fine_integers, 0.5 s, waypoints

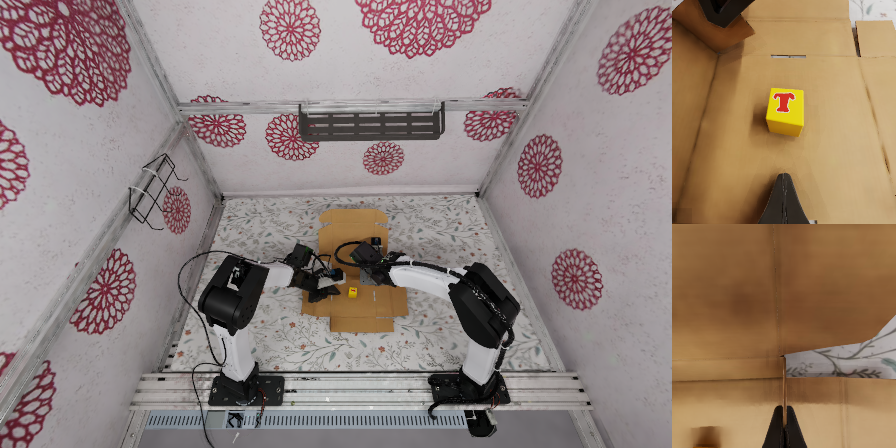R 334 -73 51, 48 -4 -88, -5 -100 2, 2. L 286 57 16, -2 -76 -65, -100 3 0, 0. Camera -126 41 891, 63 1 -78, -1 -100 -2
33360,-7303,5148,30146,-747,7720,212,28624,5671,1578,16800,-17216,7772,0

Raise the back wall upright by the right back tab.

31891,-7362,4202,28266,-754,12860,0,28616,5672,1588,16798,-17217,7774,0
